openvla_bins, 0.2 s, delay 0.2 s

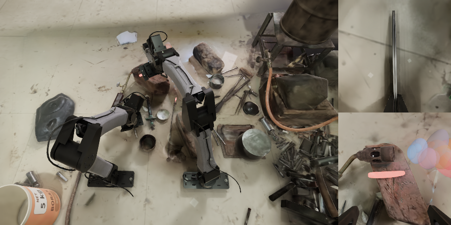R -83 -206 885, -31 -2 95, 86 -43 27, 92. L -184 57 925, -9 21 97, 95 -26 14, 5. Camera 867, 1 -46 -89

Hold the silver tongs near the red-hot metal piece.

124 126 130 128 126 127 255 128 128 128 128 128 128 0
